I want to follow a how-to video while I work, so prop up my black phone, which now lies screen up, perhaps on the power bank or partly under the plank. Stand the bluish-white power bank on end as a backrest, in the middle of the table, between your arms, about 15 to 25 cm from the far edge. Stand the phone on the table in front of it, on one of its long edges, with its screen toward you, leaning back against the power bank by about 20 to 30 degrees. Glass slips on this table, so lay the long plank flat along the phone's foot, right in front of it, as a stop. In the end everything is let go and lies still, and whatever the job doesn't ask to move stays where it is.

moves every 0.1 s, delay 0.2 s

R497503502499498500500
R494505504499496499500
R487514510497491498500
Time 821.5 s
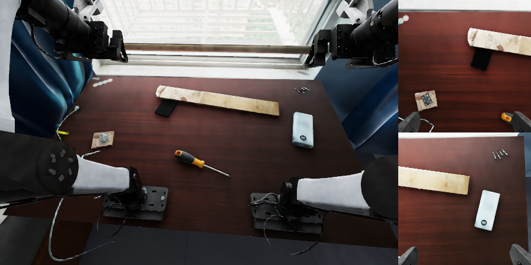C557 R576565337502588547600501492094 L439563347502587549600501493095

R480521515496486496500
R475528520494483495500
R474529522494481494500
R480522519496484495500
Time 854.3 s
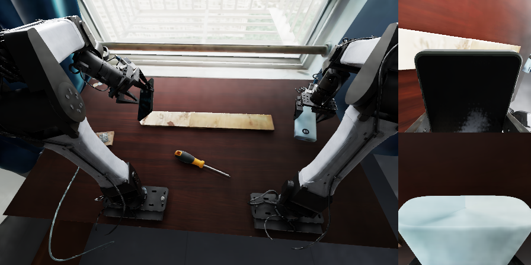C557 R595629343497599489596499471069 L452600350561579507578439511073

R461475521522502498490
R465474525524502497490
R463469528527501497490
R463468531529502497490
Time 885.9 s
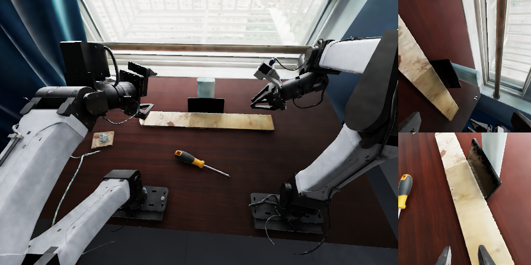C557 R542609346424564512535523591029 L463586343537557573526418551094

hold
hold
hold
hold
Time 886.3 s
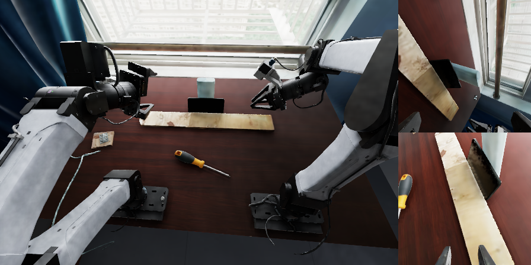C557 R542609346424564512535523591029 L463586343537557573526418551094

done
